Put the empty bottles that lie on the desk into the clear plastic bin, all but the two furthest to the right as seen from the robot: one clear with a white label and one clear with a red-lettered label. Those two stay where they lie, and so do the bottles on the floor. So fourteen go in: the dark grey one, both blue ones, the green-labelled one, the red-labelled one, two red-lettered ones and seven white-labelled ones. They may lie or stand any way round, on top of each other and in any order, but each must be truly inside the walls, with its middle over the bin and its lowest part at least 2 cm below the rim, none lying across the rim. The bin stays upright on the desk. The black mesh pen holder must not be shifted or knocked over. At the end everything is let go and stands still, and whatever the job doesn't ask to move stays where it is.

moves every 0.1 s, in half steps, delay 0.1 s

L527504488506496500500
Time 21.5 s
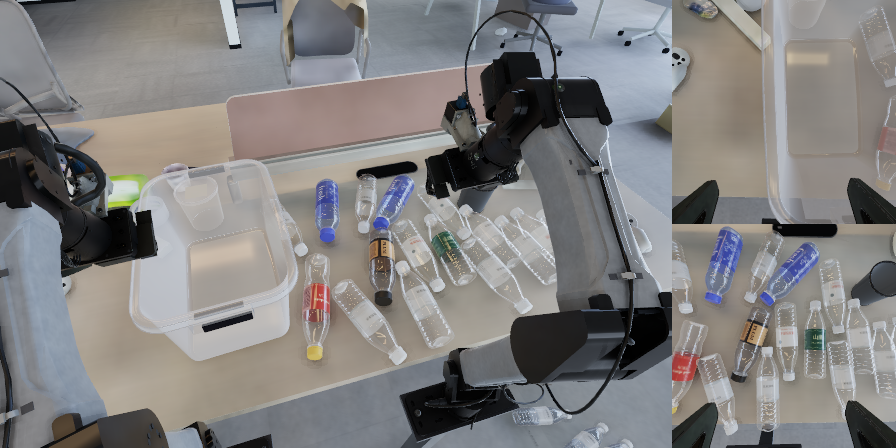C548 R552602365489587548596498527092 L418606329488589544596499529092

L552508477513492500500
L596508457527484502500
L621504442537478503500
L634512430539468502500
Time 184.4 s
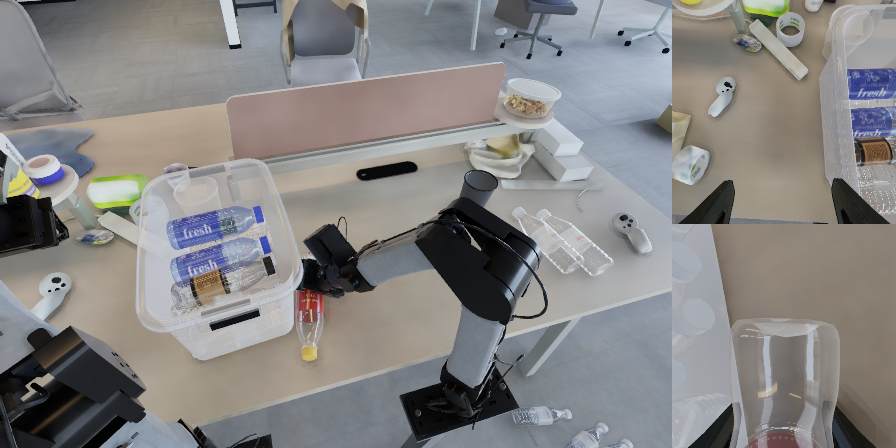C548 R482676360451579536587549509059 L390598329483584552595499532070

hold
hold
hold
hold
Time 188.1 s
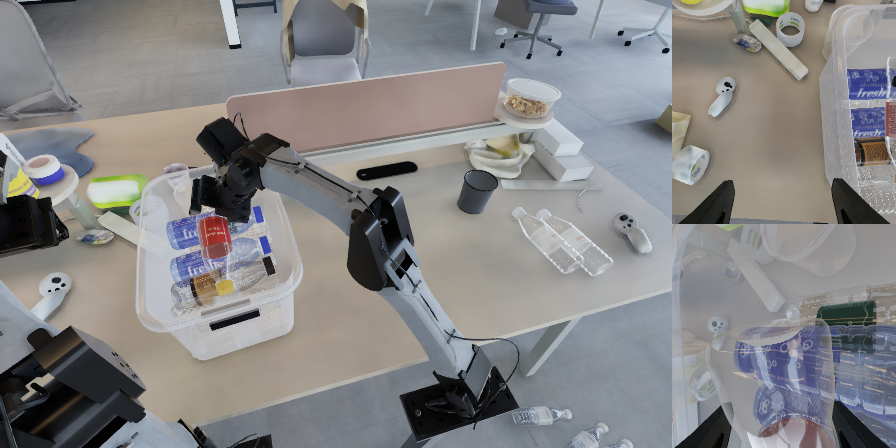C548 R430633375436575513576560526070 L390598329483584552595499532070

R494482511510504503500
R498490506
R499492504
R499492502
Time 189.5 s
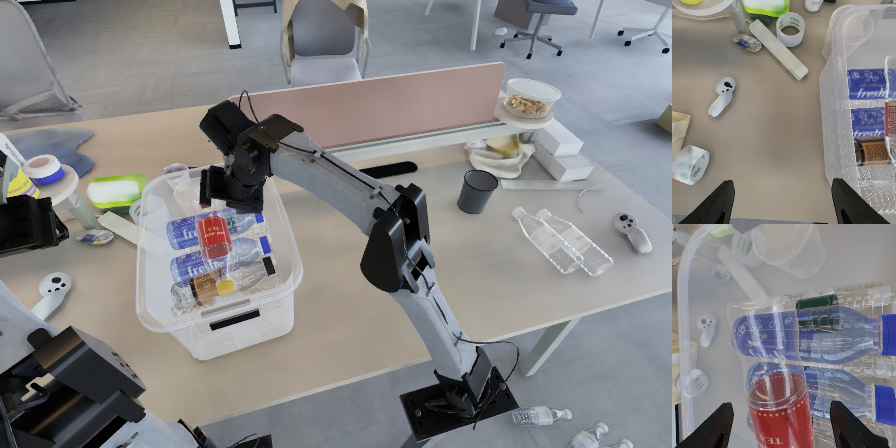C548 R447620369449584521585544529070 L390598329483584552595499532070

R659424469541496444500
R648438472539498450500
R637448466536500455500
R615464470528500465500
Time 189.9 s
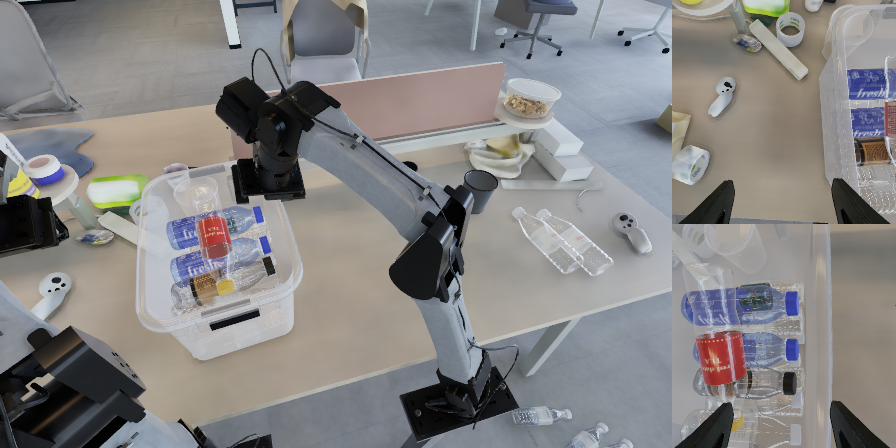C548 R467611365470589534592518535070 L390598329483584552595499532070

R600476477524502470500
R567488488515502480500
R544492493509500486500
R529498495505500491500
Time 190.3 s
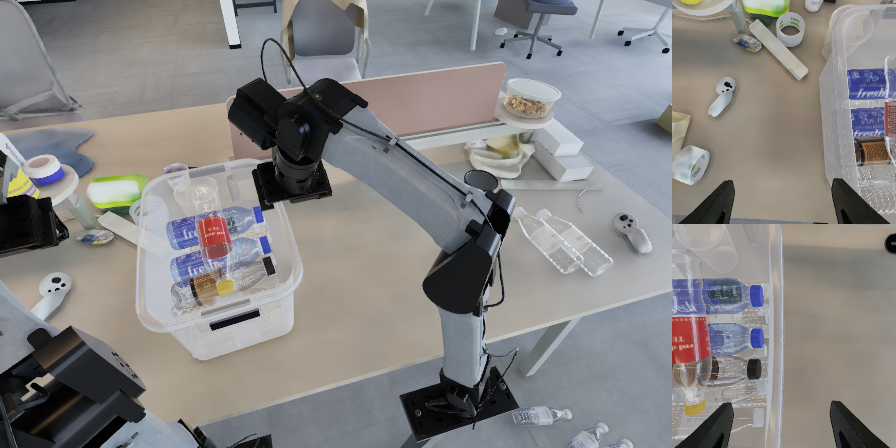C548 R479607362480588544594504535070 L390598329483584552595499532070

R525500493502498492500
R522496490502498494500
R520492492
R517492493
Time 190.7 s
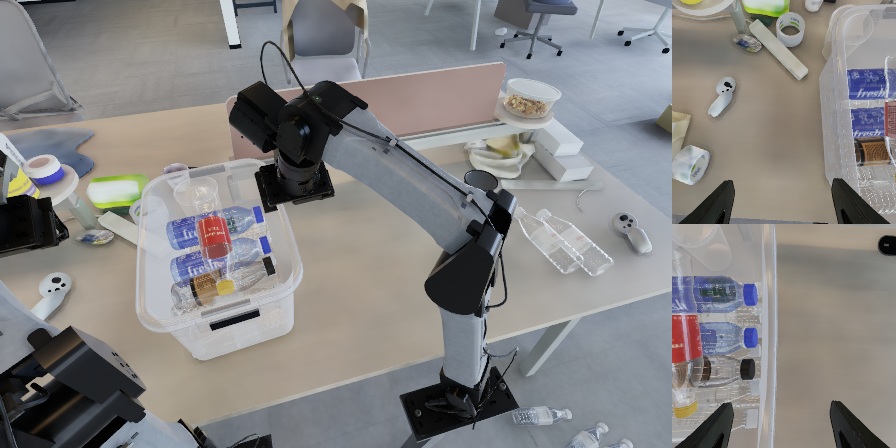C548 R480608362482588544594501535070 L390598329483584552595499532070

R512496495
R507502498
R503506499
R500506500
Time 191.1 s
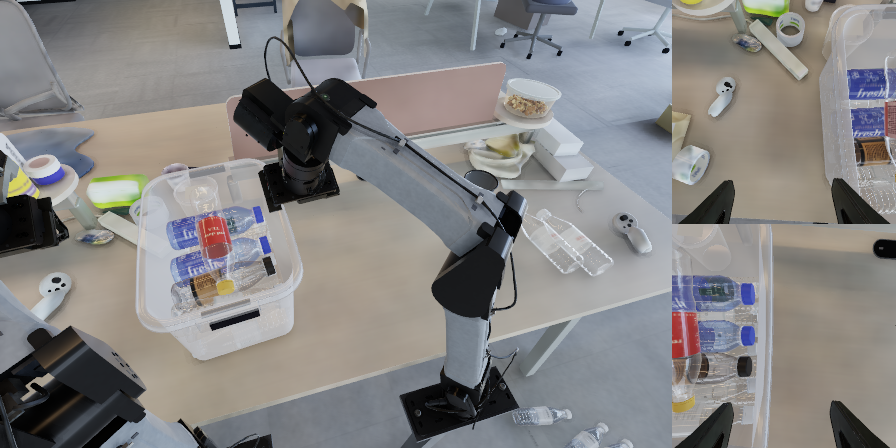C548 R482607361482587545593500536070 L390598329483584552595499532070

hold
hold
hold
hold
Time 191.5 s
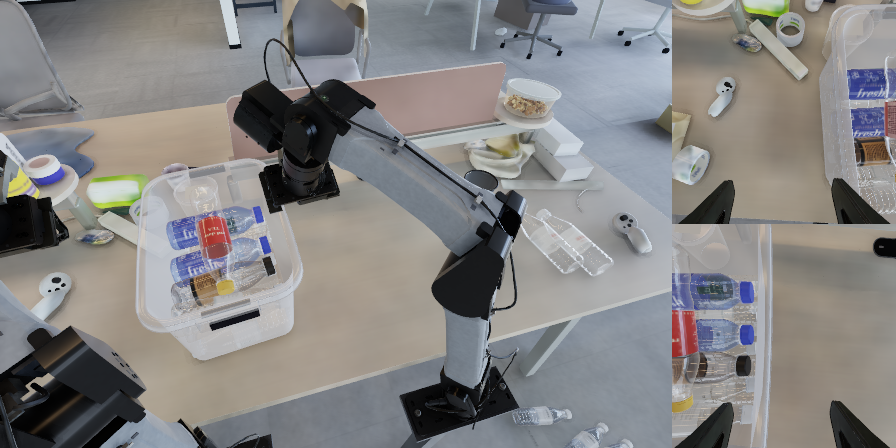C548 R482607361483588545593500536070 L390598329483584552595499532070

hold
hold
hold
hold
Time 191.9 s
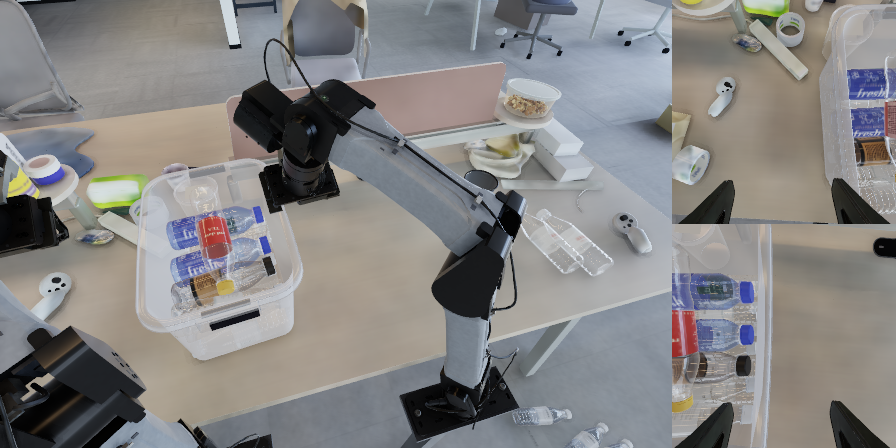C548 R482607361483588545593500536070 L390598329483584552595499532070

hold
hold
hold
hold
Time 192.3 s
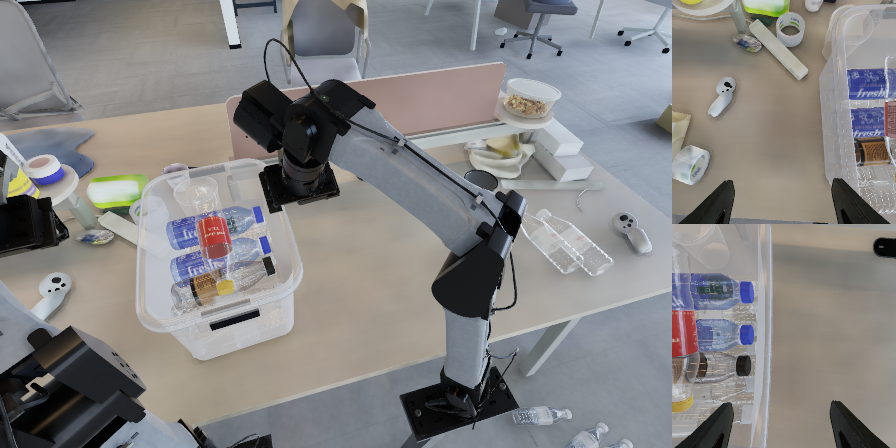C548 R482607361483588545593500536070 L390598329483584552595499532070

done
